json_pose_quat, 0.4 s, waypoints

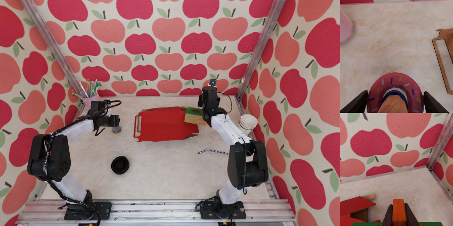R 494 -285 248, 89 -21 -41, -23 -97 -2, 14. L 456 271 104, 65 -5 -76, -8 -100 0, 73. Camera -139 -82 861, 65 1 -76, -1 -100 -2
{"right": {"position": [0.494, -0.285, 0.248], "rotation": [0.057, 0.832, -0.103, 0.542], "gripper": 0.014}, "left": {"position": [0.456, 0.271, 0.104], "rotation": [0.014, 0.937, -0.037, 0.346], "gripper": 0.073}}

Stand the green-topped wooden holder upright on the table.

{"right": {"position": [0.542, -0.330, 0.281], "rotation": [0.056, 0.739, -0.095, 0.665], "gripper": 0.000}, "left": {"position": [0.456, 0.270, 0.104], "gripper": 0.069}}
